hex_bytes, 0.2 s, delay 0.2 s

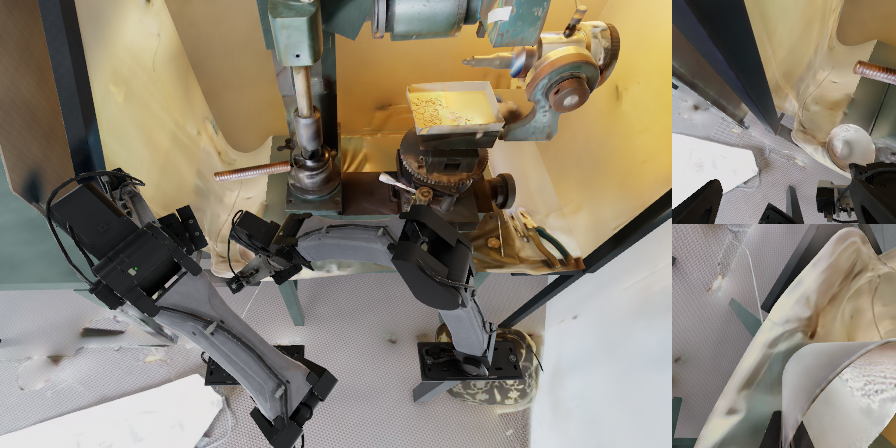R -164 754 367, -29 90 32, -55 -44 71, 6. L -300 500 289, -34 72 61, 87 0 49, 92. Camera 823, -2 85 53, 100 2 0

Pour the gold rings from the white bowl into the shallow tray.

80480080A8067FA804F30800800800800800800000
